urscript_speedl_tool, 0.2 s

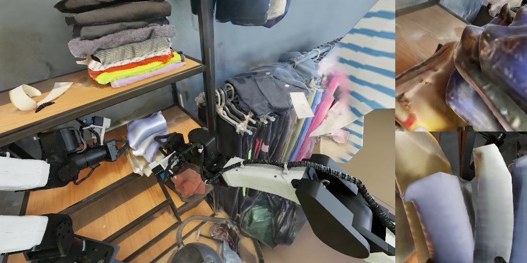R -176 387 381, -88 2 47, -2 -100 1, 45. L -297 382 392, 52 38 76, 84 -35 -41, 2. Camera 477, -7 67 74, 99 11 0

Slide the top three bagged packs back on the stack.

speedl(in_tool([0.000, 0.000, 0.000, 0.00, 0.00, 0.00]), a=5) # right
rq_move(131) # right
speedl(in_tool([0.001, -0.002, -0.001, 0.00, 0.00, 0.00]), a=5) # left
rq_move(252) # left
